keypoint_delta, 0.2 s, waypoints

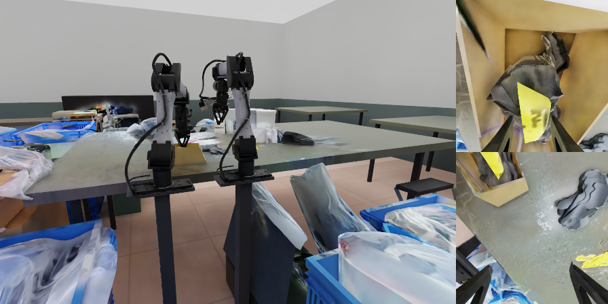R -39 151 1215, -9 100 2, 12 -1 99, 90. L -223 268 1149, 0 100 -3, -39 3 92, 41. Camera 344, 0 25 97, 100 0 0

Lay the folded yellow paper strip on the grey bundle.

R501501500497499495500499504 L500451499502500502498502511
